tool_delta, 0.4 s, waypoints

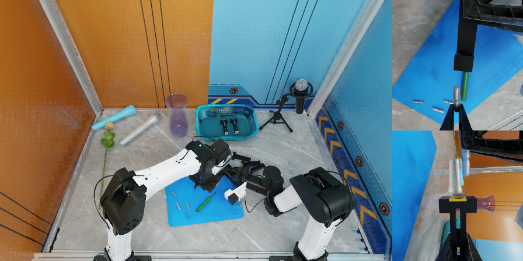R 125 805 451, -85 15 50, -10 -99 12, 16. L 40 789 384, 9 99 10, 75 0 -66, 7. Camera 900, 0 77 64, 100 -1 0

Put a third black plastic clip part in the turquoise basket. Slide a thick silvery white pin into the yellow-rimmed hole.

R502516501494500498484 L502500494500503500493
